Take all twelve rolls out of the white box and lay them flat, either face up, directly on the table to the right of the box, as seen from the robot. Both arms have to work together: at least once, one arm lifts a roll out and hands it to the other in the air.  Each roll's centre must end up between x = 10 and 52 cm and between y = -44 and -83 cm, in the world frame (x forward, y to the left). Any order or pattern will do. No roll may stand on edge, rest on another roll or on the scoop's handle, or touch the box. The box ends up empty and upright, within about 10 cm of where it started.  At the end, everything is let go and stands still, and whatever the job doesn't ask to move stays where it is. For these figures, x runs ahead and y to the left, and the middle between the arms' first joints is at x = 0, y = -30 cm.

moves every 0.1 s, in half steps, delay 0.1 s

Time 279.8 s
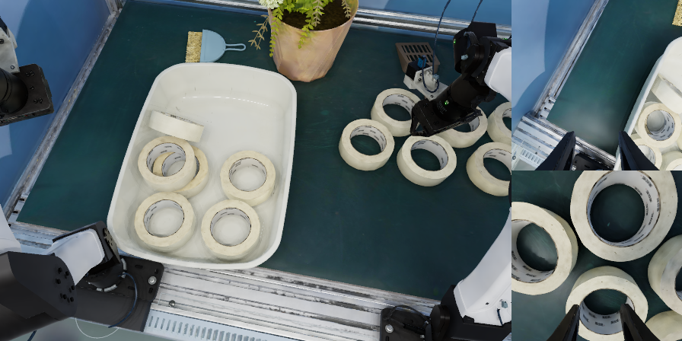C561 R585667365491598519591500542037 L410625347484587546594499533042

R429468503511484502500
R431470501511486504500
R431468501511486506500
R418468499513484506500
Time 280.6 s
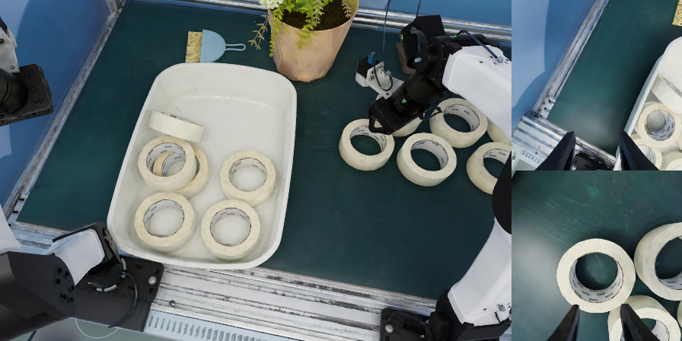C561 R561664365484596522580500560037 L410625347484587546594499533042

R431472491511486506500
R429470491512486508500
R431470489512486508500
R420468485512482508500
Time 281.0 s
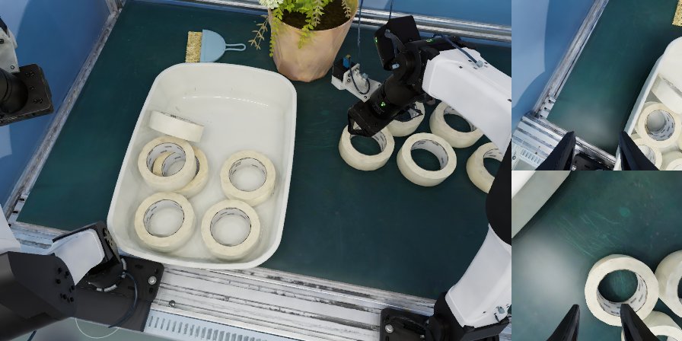C561 R550662363479595523574500568037 L410625347484587546594499533042

R435470488509486506500
R430468495510486508500
R429464503510488508500
R414458510512486510500
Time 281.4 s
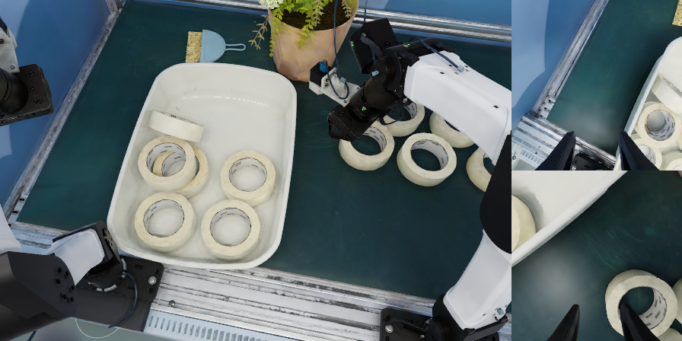C561 R539660360475594522567500575037 L410625347484587546594499533042

R431464511510488508500
R431478511505490507500
R429488514503490506500
R416486516503488506500
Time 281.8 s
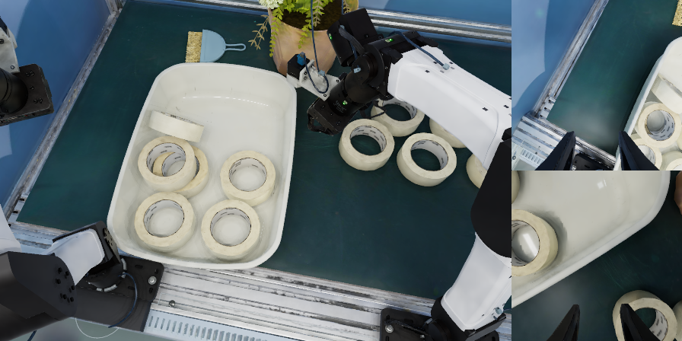C561 R528655362470592525561499580037 L410625347484587546594499533042

R430486509501490504500
R431486503501490504500
R431486499501490504500
R416486500501488504500
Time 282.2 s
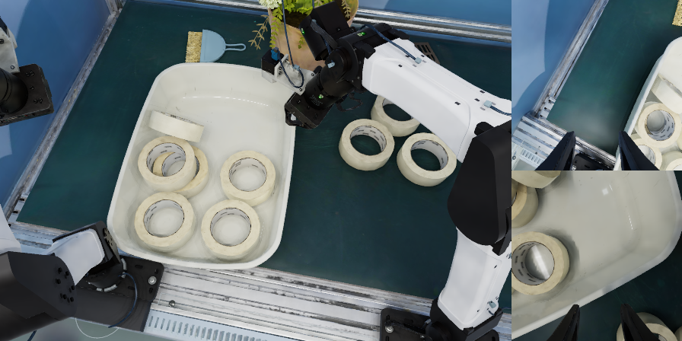C561 R516653364466591524554498584037 L410625347484587546594499533042

R430490497501490504500
R429492493499490504500
R431492491499490504500
R415488492501488506500
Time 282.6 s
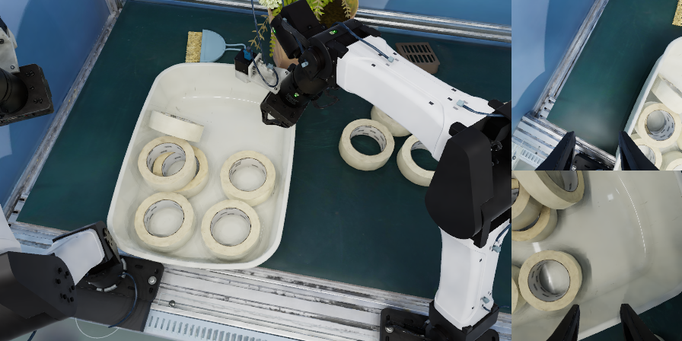C561 R505652363463590523548498588037 L410625347484587546594499533042

R431492489499490504500
R429494481499490504500
R429496481499490504500
R419494479501488504500
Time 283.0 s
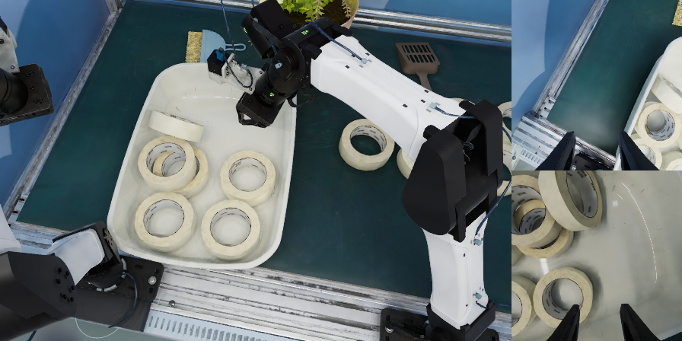C561 R493651361459589521541498591037 L410625347484587546594499533042

R433496480499490504500
R434498474499490504500
R433498470499490504500
R421496468499488504500
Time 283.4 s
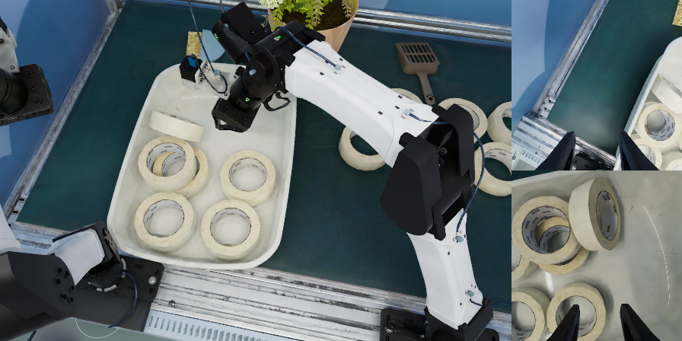C561 R482650358456588518535498594037 L410625347484587546594499533042

R434500472499490504500
R434502466499490504500
R438504461496490503500
R423500462499488506500
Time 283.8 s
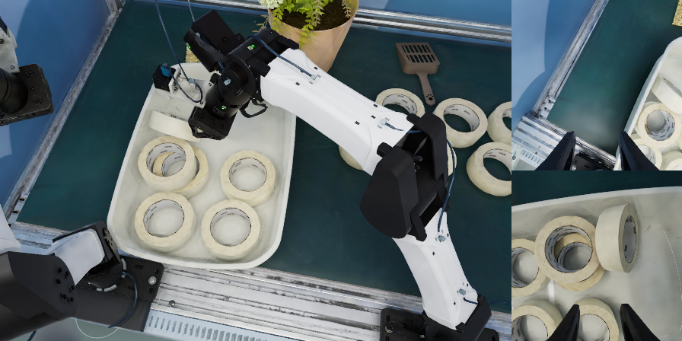C561 R471650352453587515528498596037 L410625347484587546594499533042

R437500467499490504500
R441506456496490503500
R442506454496490503500
R438506453499490504500
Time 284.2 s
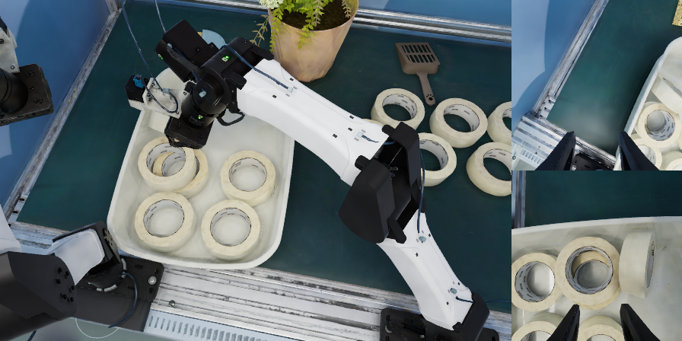C561 R461650347450585512521498598037 L410625347484587546594499533042

R445506458499490504500
R454514462496492503500
R465518474
R472520479496498499500
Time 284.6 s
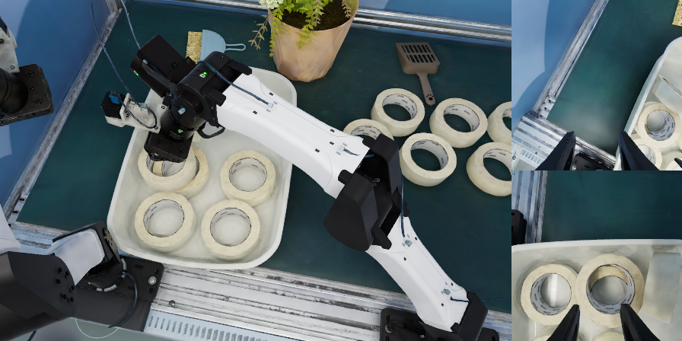C561 R453651340448585509515499599037 L410625347484587546594499533042

R474518481498498498500
R476516480
R482514481498498500500
R486516488
